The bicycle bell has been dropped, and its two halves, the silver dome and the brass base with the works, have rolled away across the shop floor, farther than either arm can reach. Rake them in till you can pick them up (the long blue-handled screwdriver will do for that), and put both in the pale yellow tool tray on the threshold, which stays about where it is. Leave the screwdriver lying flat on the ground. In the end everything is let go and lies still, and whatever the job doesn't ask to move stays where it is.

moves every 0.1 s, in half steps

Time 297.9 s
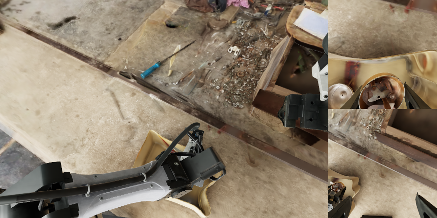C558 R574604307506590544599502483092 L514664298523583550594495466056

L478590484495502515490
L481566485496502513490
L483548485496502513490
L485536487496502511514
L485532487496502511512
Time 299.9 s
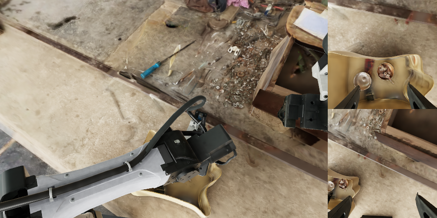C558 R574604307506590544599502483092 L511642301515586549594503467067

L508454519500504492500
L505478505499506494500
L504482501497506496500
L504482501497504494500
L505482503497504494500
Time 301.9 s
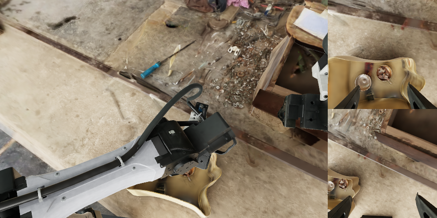C558 R574604307506590544599502483092 L512638302518586548594500465067

hold
hold
hold
hold
hold
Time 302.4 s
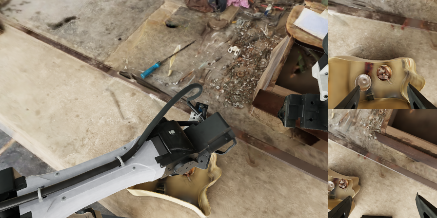C558 R574604307506590544599502483092 L512638302518586548594500465067

done
